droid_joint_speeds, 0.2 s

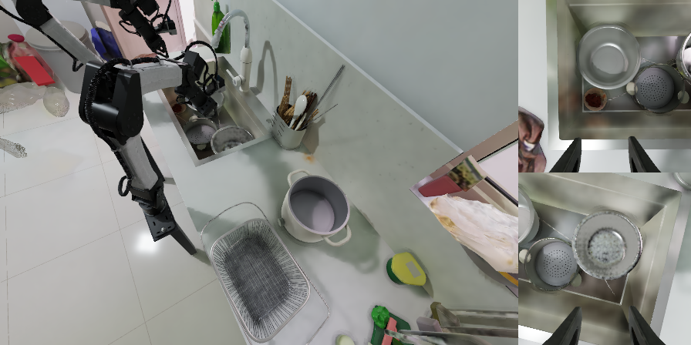R joints 42 98 73 -41 14 25, 323 -71 356, 46 8 -89, 24 -97 3, 44. L joints 7 69 55 -50 4 7, 282 336 383, 43 -1 -90, -2 -100 0, 43. Camera 101 -679 953, 35 39 -85, 85 -52 11

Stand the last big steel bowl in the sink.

[0.00, 0.01, 0.01, -0.01, -0.01, 0.00, 0.54, 0.00, 0.00, 0.00, 0.00, 0.00, 0.00, 0.53]
